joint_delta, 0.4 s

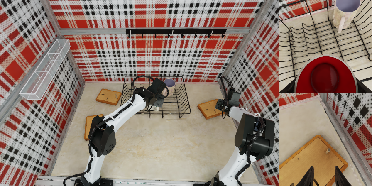R joints -18 113 71 -2 4 4, 490 -476 83, 66 -29 -70, -40 -92 0, 36. L joints -40 120 115 -51 -17 -18, 440 0 200, 61 -11 -79, -27 -96 -7, 82. Camera -91 42 887, 64 4 -77, 4 -100 -2

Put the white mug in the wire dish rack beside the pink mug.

R500502502496501502500 L529617648560522523460
